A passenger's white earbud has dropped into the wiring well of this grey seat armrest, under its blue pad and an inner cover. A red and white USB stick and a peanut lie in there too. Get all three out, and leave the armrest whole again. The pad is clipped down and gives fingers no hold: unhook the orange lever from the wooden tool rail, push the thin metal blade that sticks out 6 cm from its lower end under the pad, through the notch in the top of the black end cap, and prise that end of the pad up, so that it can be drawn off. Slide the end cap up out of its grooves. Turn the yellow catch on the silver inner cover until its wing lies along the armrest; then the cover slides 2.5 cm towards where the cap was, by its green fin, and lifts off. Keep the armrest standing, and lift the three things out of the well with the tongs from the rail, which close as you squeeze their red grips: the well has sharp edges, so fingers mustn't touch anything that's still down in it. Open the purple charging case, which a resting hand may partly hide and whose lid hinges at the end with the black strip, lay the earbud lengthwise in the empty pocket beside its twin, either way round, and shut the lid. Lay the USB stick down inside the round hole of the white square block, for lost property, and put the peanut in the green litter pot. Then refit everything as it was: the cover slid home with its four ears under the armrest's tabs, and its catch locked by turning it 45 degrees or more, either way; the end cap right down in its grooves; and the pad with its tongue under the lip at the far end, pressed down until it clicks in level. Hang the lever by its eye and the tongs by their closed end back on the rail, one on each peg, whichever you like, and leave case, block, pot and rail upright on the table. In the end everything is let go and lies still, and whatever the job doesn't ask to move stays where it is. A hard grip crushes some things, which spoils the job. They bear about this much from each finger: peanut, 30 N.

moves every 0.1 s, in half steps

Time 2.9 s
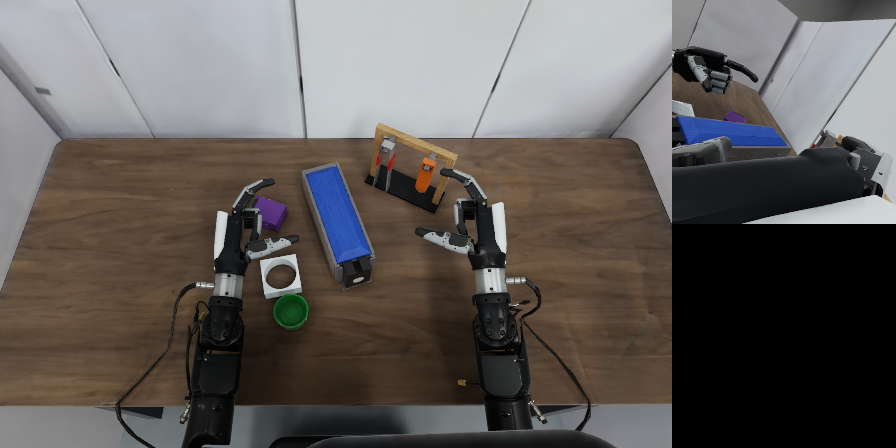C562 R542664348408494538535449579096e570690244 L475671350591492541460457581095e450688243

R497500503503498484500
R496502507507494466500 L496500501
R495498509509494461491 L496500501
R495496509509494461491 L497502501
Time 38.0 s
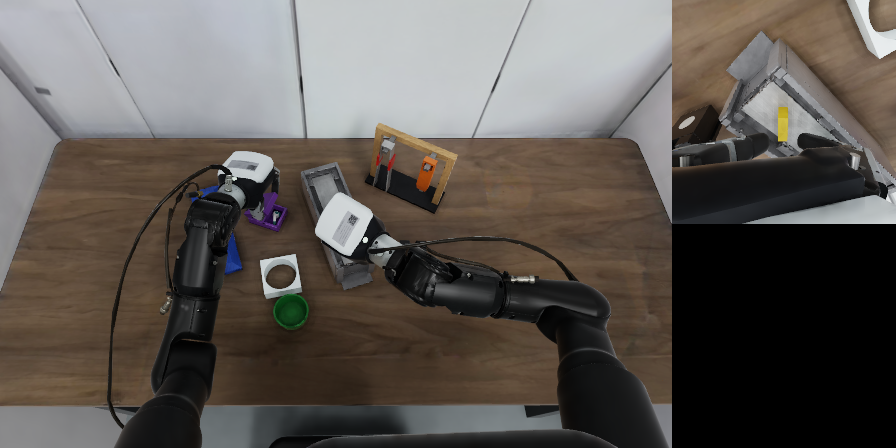C562 R506683341512596525409501541024e586656299 L466689365518598495537498593051e442671280

R502504501 L474490508486498470490
Re490530480 L474492508486498470490
Re488538473 L474492508487500468490
L474494508487500468490e460474514
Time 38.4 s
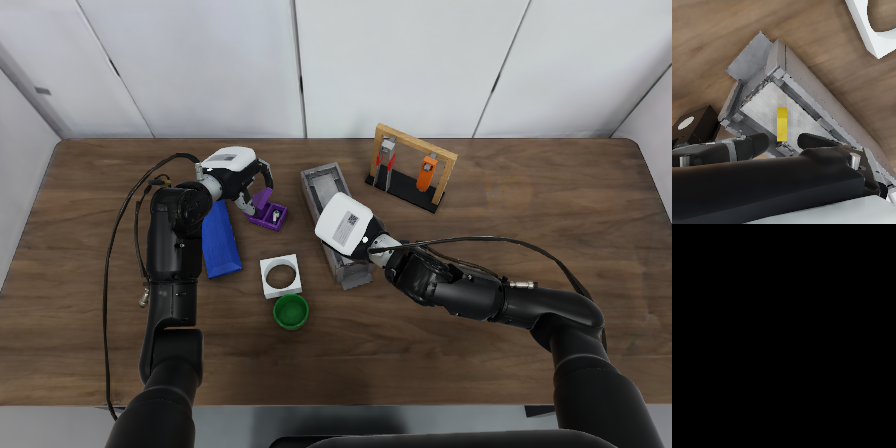C562 R506683341512596524409501541024e585660296 L463687366540590486537498593051e438667283

L474494508486500470490e458472514
Re488528479 L470496507487498475490
Re485534476 L472500508487498477490
L479500506492498480490
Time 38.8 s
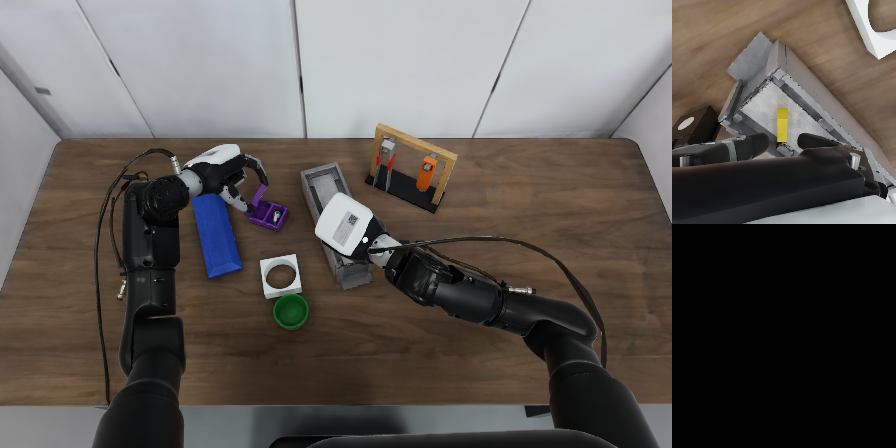C562 R506683341512596524409501541024e584663294 L460686367557579479537498593051e432662286

L479500506492498480490e470476509
L479500506490500478490e467472510
L473506506490498484490
Re490516486 L482504505496498494490
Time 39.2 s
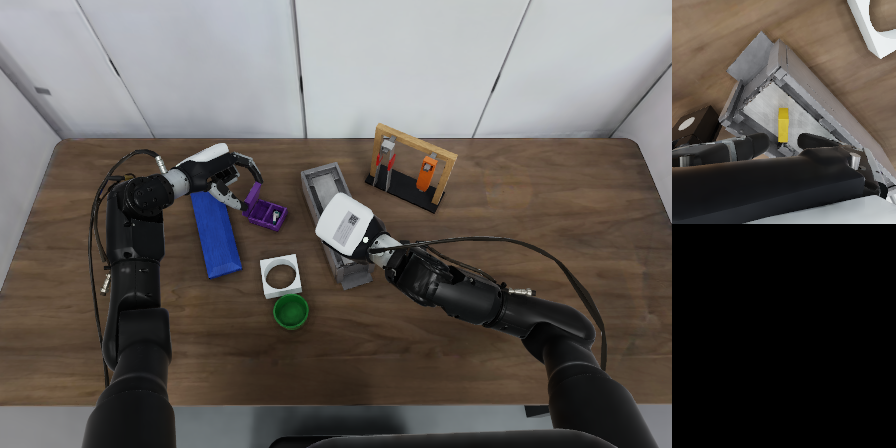C562 R506683342512596525409501541024e583664293 L458685368568569475537498593051e428659287

Re491514489 L491502503
L494502500
L494502500
L496502501
L496502501
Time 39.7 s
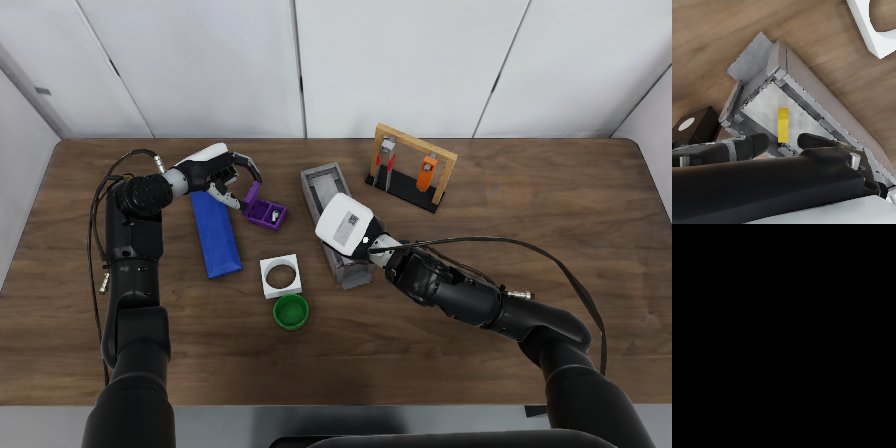C562 R506683342512596524409501542024e582665292 L457685368568569474537498593051e428658288

L496504501
L496504501
L496504499
hold
hold
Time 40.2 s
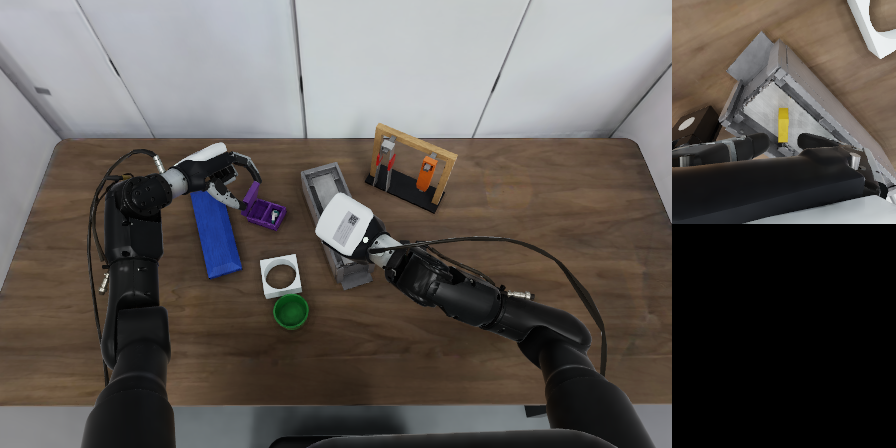C562 R506683342512596524409501542024e582666292 L457685368568569475536498593051e428658288

L498502499498500499534
L500502500498500499534
L500500500500500500521
L504494501503502499507
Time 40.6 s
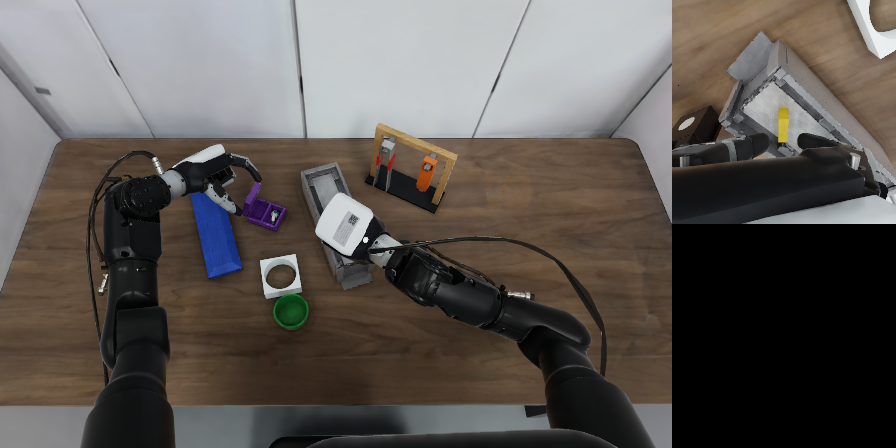C562 R506683342512596525409501542024e582666292 L456686368568569475536500593071e428658287

L506494502
L504496501
L504496501
L504498499506500514500
L504500499510498528500
